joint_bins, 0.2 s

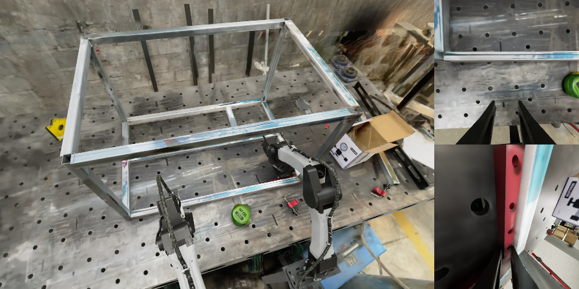R joints -2 129 94 -62 39 6, 389 -327 20, -13 -62 -77, -3 -77 63, 15. L joints 6 72 59 -54 4 9, 286 226 149, 41 -4 -91, -8 -100 0, 36. Camera 58 188 954, 52 -20 -83, -31 -95 3

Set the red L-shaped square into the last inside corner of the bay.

134 123 136 128 124 130 41 128 128 128 128 128 128 99
